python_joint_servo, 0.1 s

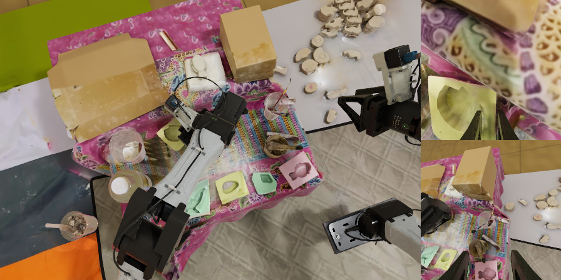R joints -2 54 63 -51 -17 5, 274 -282 272, 71 26 -65, 11 -96 -26, 48. L joints -46 136 105 -52 -38 -76, 403 44 30, 52 34 -79, 53 -85 -2, 20. Camera 144 60 843, 24 -8 -97, -32 -95 0
right.servo_j([-0.033, 0.947, 1.094, -0.895, -0.290, 0.096])
right.gripper.move(0.048)
left.servo_j([-0.809, 2.365, 1.829, -0.900, -0.659, -1.322])
left.gripper.move(0.020)

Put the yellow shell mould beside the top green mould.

left.servo_j([-0.809, 2.360, 1.826, -0.897, -0.653, -1.323])
left.gripper.move(0.010)
